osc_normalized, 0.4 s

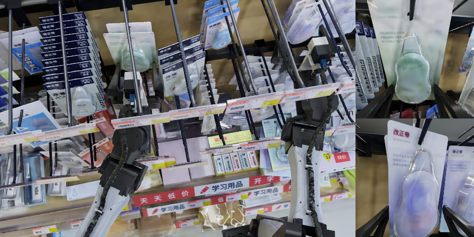R 411 -351 447, 95 -10 31, -11 -99 3, 93. L 398 33 443, 97 -16 19, -16 -99 -1, 75. Camera 1 21 1140, 35 -7 -93, -20 -98 0

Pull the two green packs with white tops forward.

[-0.001, 0.000, 0.004, -0.001, -0.005, -0.002, -1.00, -0.001, -0.002, 0.006, -0.005, -0.003, -0.004, -0.64]
